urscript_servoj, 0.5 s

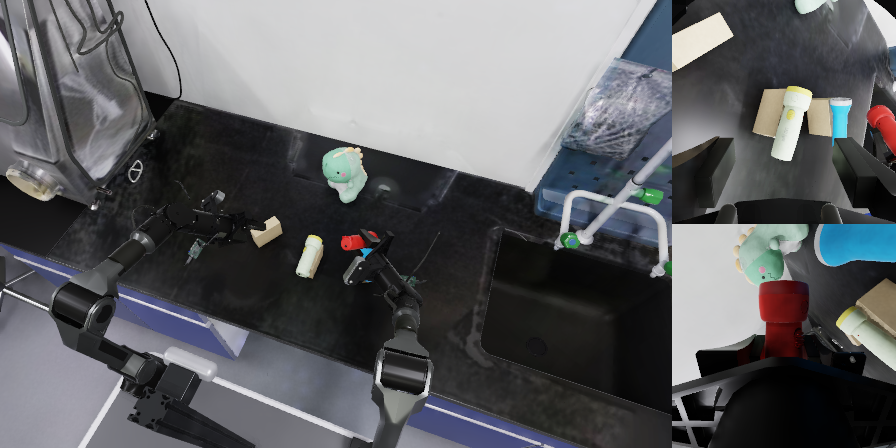R joints 7 111 -62 -60 -50 -13, 472 -99 195, 65 74 -17, -56 30 -77, 36. L joints -3 90 -69 -45 48 -5, 389 170 212, 46 -55 -69, 25 -67 70, 70. Camera -68 -240 1154, 50 19 -84, 35 -94 0
servoj([0.1230, 1.9369, -1.0821, -1.0386, -0.8649, -0.2225]) # right
rq_move(149) # right
servoj([-0.0509, 1.5788, -1.2024, -0.7887, 0.8408, -0.0901]) # left
rq_move(47) # left

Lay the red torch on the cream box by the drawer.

servoj([0.2195, 1.9786, -1.1861, -1.0799, -0.9840, -0.3321]) # right
rq_move(255) # right
servoj([-0.2087, 1.9706, -1.5436, -1.3953, 1.1107, -0.1706]) # left
